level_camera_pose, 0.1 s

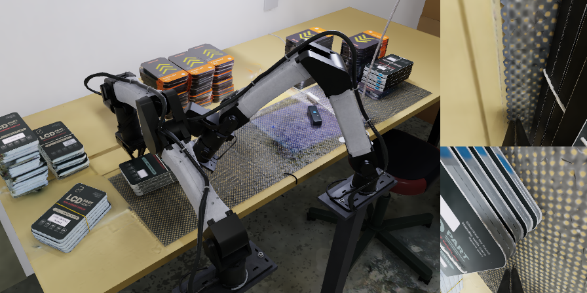R -101 773 876, -51 86 8, 84 51 -15, 0. L -246 795 961, 9 99 -8, 59 -12 -80, 0. Camera 816, 0 61 79, 100 1 0
R475693469449586508584551485000 L439699490509599492559488420000

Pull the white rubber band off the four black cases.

R475698470452588509586548484000 L438699488507599490560487421000
